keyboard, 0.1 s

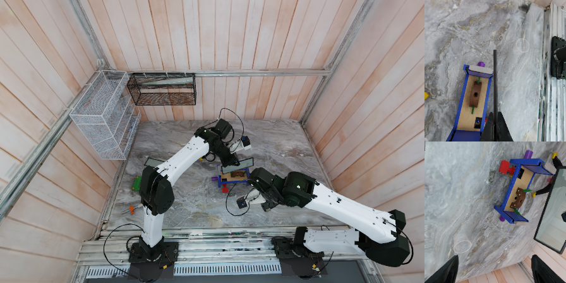R 182 671 294, -11 88 46, -38 -47 80, 80. L 109 679 424, 64 77 -5, 22 -24 -94, 4. Camera 880, 0 78 63, 100 0 0

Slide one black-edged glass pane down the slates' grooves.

R> s1 L> d1 r1 s2 i2 e2 j1 x4
